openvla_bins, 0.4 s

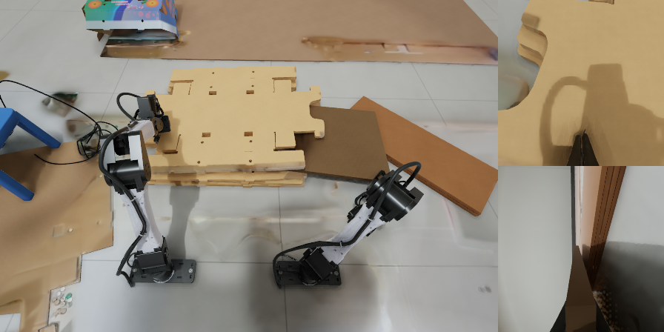R 496 34 948, 43 -71 56, -3 61 79, 16. L -372 -175 1061, -14 -20 97, 98 -14 11, 0. Camera 867, 1 -55 -84

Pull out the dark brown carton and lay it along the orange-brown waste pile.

128 128 127 129 128 128 1 128 128 128 128 128 128 0
